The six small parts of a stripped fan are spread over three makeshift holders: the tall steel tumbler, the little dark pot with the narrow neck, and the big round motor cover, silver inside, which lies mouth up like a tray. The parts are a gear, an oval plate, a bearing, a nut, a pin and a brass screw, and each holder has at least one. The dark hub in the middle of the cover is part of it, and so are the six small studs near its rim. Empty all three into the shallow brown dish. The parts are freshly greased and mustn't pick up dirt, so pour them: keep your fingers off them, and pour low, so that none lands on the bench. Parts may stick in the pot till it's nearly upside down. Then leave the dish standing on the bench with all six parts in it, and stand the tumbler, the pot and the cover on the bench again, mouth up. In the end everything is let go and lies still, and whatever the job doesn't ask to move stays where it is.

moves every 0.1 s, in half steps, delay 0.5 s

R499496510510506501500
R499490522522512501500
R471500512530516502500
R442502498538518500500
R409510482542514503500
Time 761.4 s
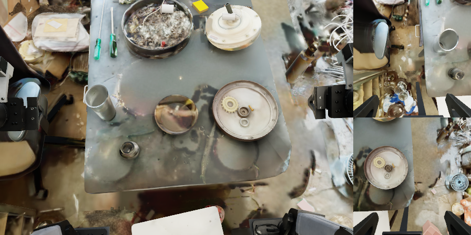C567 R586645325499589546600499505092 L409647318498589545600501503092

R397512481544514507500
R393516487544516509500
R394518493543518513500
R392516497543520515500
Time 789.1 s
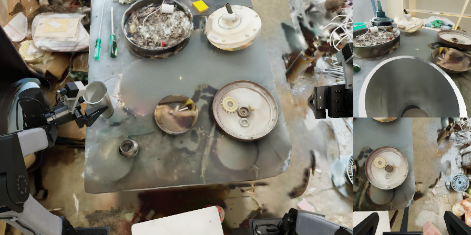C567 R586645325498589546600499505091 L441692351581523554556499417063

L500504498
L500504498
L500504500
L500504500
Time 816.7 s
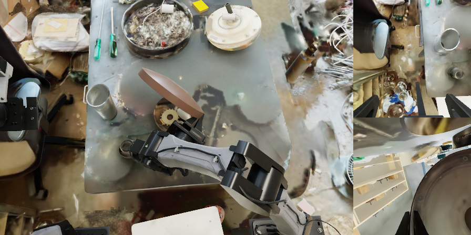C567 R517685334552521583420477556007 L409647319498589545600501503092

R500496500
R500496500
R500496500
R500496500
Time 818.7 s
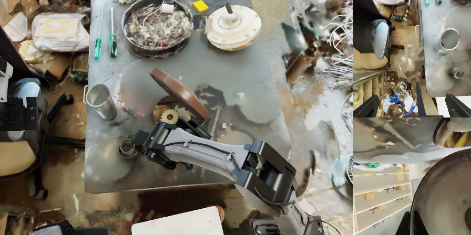C567 R521684332555552565431485571007 L409647319498589545600501503092

R436494496478534623494
R438498494492542624494
R442502494500546622494
R446504504504548619494
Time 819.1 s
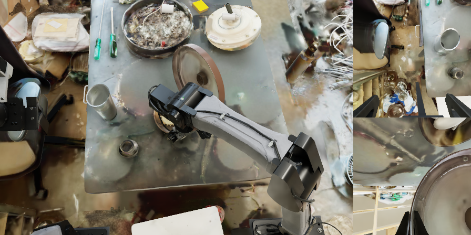C567 R528684332540585534456485589007 L409647319498589545600501503092

R445498518510548617494
R443486536515542613494
R447476547519536607494
R448466557524526600494
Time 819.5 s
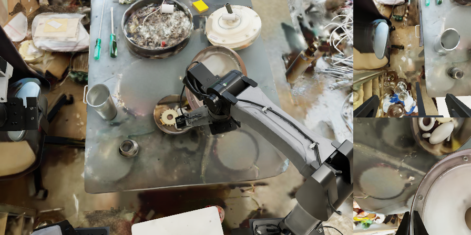C567 R530686328510598519484482597007 L409647319498589545600501503092

R452458559526518592494
R452450561529510584494
R454446563529504576494
R456442565536498566494
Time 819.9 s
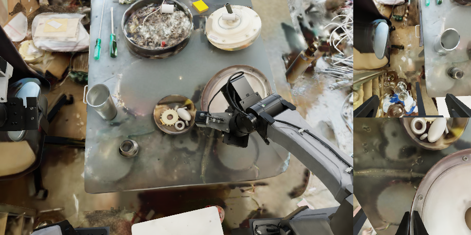C567 R535694322479596518525487596007 L409647319498589545600501503092

R459442567540496559494
R460464560539490549494
R460486554537486541494
R457498547534482532494
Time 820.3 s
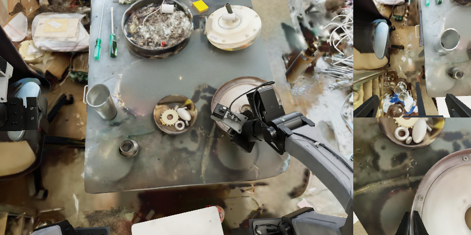C567 R538700324457587525551500586007 L409647319498589545600501503092

R457510543530480530494
R457504539528478528494
R457496537528478526494
R468494532525480520494
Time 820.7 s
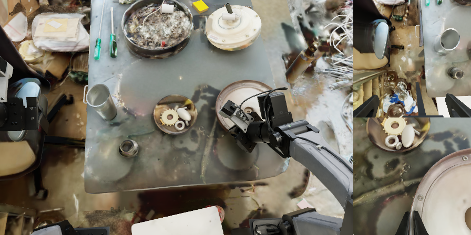C567 R539704326450581531558505581007 L409647319498589545600501503092

R477502521517482515494
R485508511512484507494
R495514508508486503494
R496512506508486503494
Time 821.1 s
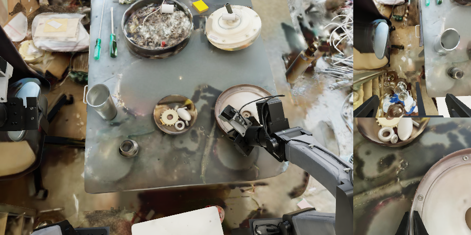C567 R538711327449579533558505581007 L409647319498589545600501503092

R492510505508486505494
R490510505506488506494
R490508505506488506494
R490508505506488506494
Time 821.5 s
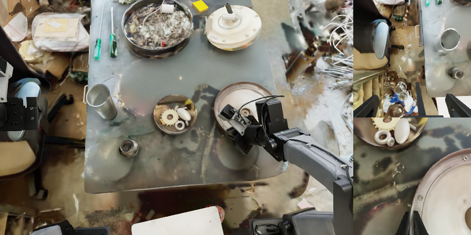C567 R538711328448579534558503581007 L409647319498589545600501503092

R490508505506488506494
R490508503506488506494
R490506501504490506494
R488504495502492506494
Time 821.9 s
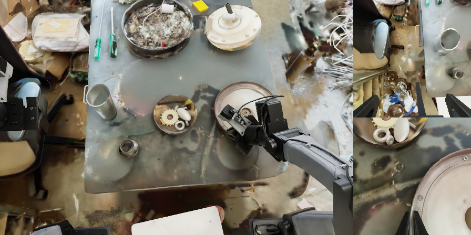C567 R538712328449579534558502582007 L409647319498589545600501503092

R488502493500492506494
R488502493500492506494
R488502493498494506494
R488502493498494506494
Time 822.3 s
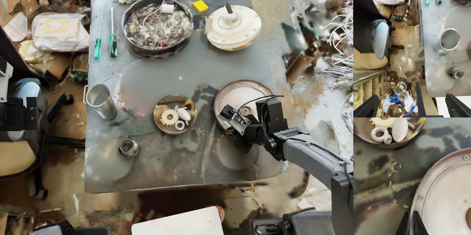C567 R539712330449578536556499583007 L409647319498589545600501503092

R491500491498494506494
R491500491498494506494
R491500491498496504540
R491502491498496504540
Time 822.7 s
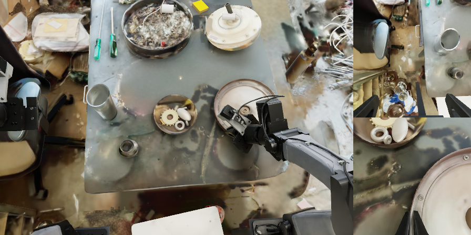C567 R539713330449578536556498583007 L409647319498589545600501503092

R494500494498498502531
hold
hold
hold
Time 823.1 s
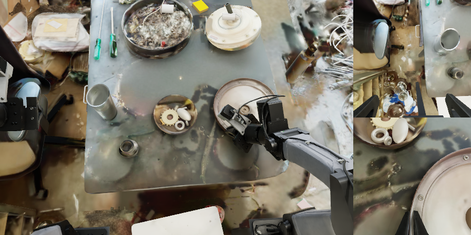C567 R538713330447577535555499584018 L409647319498589545600501503092

hold
hold
R507498480490500495500
R513498461480498493500
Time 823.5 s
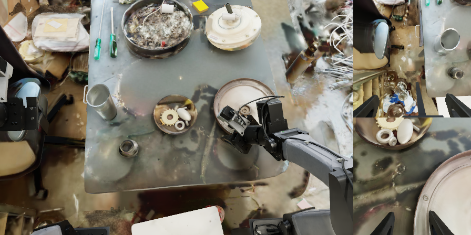C567 R537713329445576534554501584049 L409647319498589545600501503092

R519462455480498495500
R523426449480496495500
R526376466492494499540
R529340490504494504540
R539342511512496507524
R548366509511498509500
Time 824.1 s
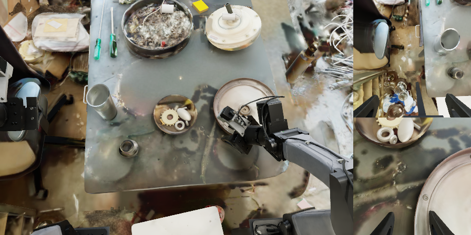C567 R539713327447579531553503584049 L409647319498589545600501503092

R544414499506500506500
R532438496504498506500
R512454495504496506500
R502456500508496507500
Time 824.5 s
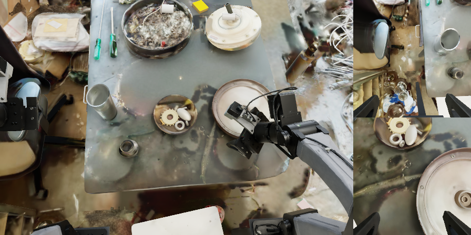C567 R543693326448579531553502585090 L409647319498589545600501503092

R496462502510496507500
R496462506510496507500
R496462506510496507500
R495462508509498509500
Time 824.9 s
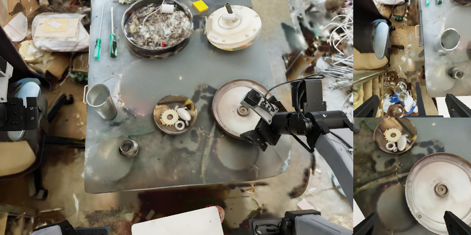C567 R550686327449580532555502583091 L409647319498589545600501503092

R495466508510498507500
R498476504508498505500
R498488502
R500496502
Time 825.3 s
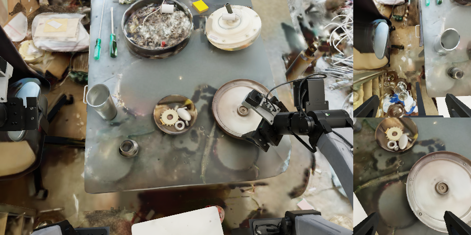C567 R550685326448580531554503584091 L409647319498589545600501503092

hold
hold
hold
hold
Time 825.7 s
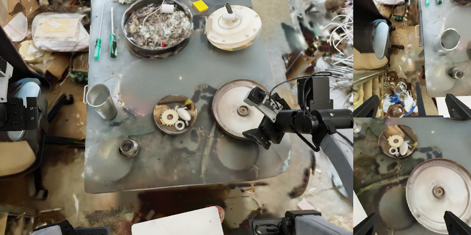C567 R550681327446577533553501585091 L409647319498589545600501503092

hold
hold
hold
hold
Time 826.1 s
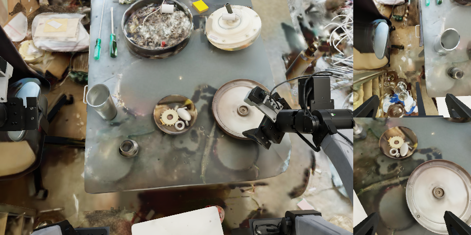C567 R550681327445577533553501585091 L409647319498589545600501503092

hold
hold
hold
hold
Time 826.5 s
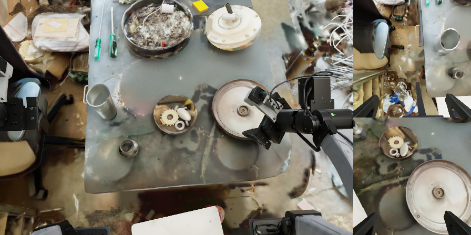C567 R550681327445577534553501585091 L409647319498589545600501503092

done
